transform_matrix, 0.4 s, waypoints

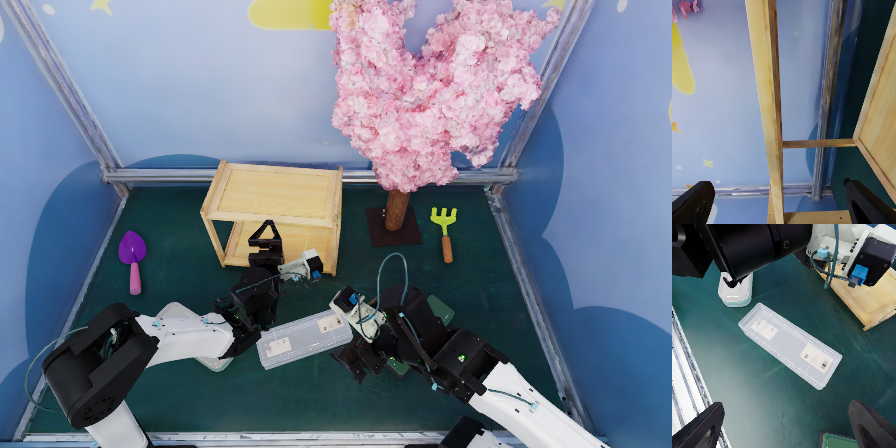R 182 -94 203, 42 62 -67, 83 -56 0, 91. L 402 72 204, 100 1 -1, -1 1 -100, 92. Camera -112 -62 890, 63 -1 -78, -1 -100 1
right matrix: 0.378 0.827 0.416 0.182 0.551 -0.562 0.617 -0.094 0.744 -0.004 -0.668 0.203; gripper: 0.091
left matrix: 0.009 -0.012 1.000 0.402 -1.000 0.012 0.009 0.072 -0.012 -1.000 -0.012 0.204; gripper: 0.092

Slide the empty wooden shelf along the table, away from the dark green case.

right matrix: 0.379 0.827 0.415 0.182 0.552 -0.562 0.616 -0.094 0.743 -0.004 -0.669 0.203; gripper: 0.092
left matrix: 0.035 0.005 0.999 0.404 -0.999 0.003 0.035 0.077 -0.003 -1.000 0.005 0.206
